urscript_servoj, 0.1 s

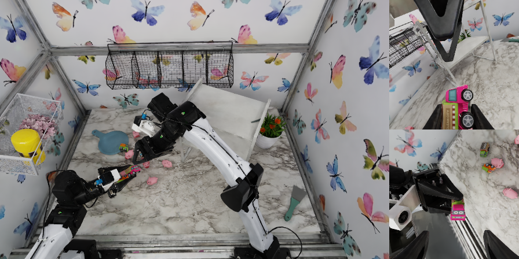R joints 48 123 144 -85 -36 10, 248 101 299, -19 67 -72, 64 -47 -61, 67. L joints -4 41 20 12 53 33, 231 157 237, 54 -84 -10, -78 -46 -43, 32. Camera -122 -61 893, 63 -1 -77, -1 -100 0
servoj([0.8327, 2.1490, 2.5159, -1.4760, -0.6335, 0.1822]) # right
rq_move(62) # right
servoj([-0.0741, 0.7217, 0.3522, 0.2107, 0.9260, 0.5682]) # left
rq_move(163) # left

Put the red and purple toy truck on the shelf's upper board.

rq_move(63) # right
servoj([-0.0775, 0.7075, 0.3587, 0.2408, 0.9428, 0.5642]) # left
rq_move(174) # left
